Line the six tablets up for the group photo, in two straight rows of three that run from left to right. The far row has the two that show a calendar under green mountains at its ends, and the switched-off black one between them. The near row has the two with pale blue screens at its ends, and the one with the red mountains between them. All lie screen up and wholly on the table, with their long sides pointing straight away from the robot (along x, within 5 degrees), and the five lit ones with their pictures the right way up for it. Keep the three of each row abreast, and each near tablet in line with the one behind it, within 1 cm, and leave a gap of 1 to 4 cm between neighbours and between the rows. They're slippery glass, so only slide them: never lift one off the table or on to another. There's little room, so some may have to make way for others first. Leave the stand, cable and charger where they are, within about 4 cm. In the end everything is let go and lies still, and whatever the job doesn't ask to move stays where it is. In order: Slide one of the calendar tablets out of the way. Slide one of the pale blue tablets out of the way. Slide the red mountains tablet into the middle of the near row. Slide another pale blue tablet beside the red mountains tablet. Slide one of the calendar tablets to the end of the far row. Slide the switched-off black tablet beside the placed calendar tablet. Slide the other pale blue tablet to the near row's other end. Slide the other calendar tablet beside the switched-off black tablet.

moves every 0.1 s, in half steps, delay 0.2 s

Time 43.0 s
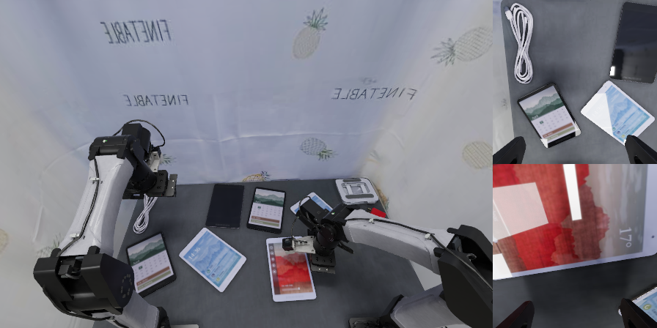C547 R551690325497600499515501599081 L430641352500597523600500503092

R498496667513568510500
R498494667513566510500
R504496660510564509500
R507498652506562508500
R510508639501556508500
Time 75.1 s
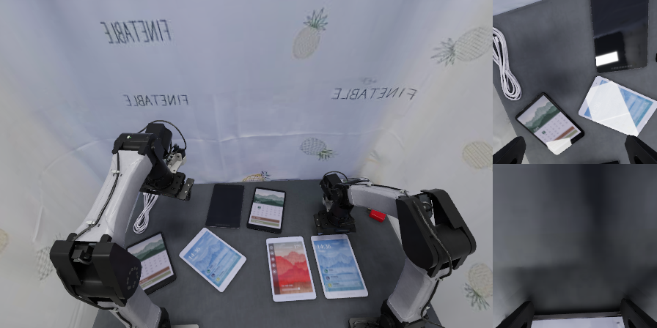C547 R571700349499600499600501500081 L442647356503599516595502470092

R502492510493500499500 L618588560498612505500
R502466514 L618596562498610501500
R501442522497498499500 L620604561499608498500
R509430531503498501511 L625612557498608494500
R520424531505498502511 L628616553499608492500
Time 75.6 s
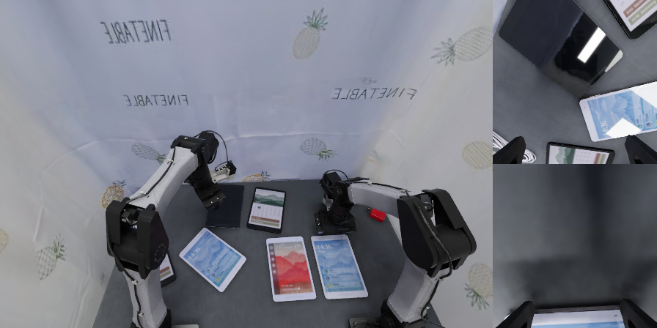C547 R571698350499600498600501499081 L465665366504600505553503416092

R536392539512496503506 L621614548497602488500
R549360548518494505500 L614612542497594488500
R557338545522490506500 L584584529495572489500
R560334533521488504500 L558560514496554491500
R559342505517486504500 L533536501495532493500
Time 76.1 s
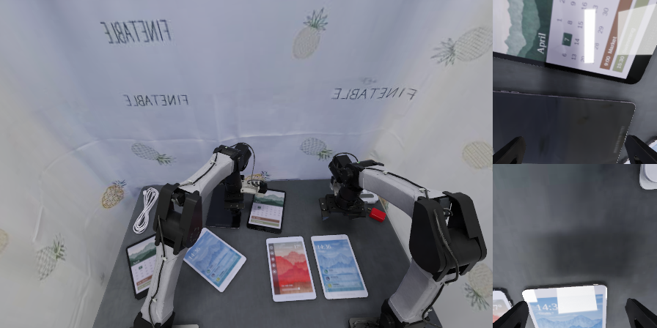C547 R576681357498600504600502498091 L488688377507600499495500400092

R561346489516486502500 L521528498496518495500
R557356475515486500500 L518528496496510495500
R553362471515486500500 L515532494497506497500
R536396471511486500500 L512532493495504498500
R523426477508488499500 L509536490495502498500
